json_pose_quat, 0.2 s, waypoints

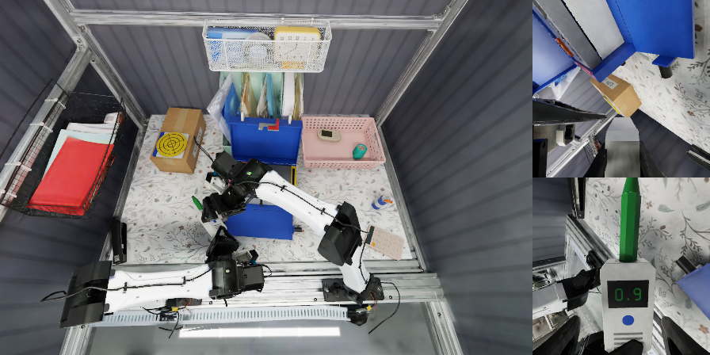R 213 147 177, -31 60 -74, 38 -63 -68, 73. L 171 130 152, 86 18 -48, -50 48 -72, 26. Camera 1 1 850, 46 -2 -89, -3 -100 1
{"right": {"position": [0.213, 0.147, 0.177], "rotation": [0.354, -0.899, -0.244, 0.079], "gripper": 0.073}, "left": {"position": [0.171, 0.130, 0.152], "rotation": [0.477, -0.473, 0.717, -0.187], "gripper": 0.026}}

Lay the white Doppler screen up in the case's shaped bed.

{"right": {"position": [0.212, 0.153, 0.163], "rotation": [0.354, -0.900, -0.242, 0.077]}, "left": {"rotation": [0.477, -0.473, 0.717, -0.188], "gripper": 0.000}}
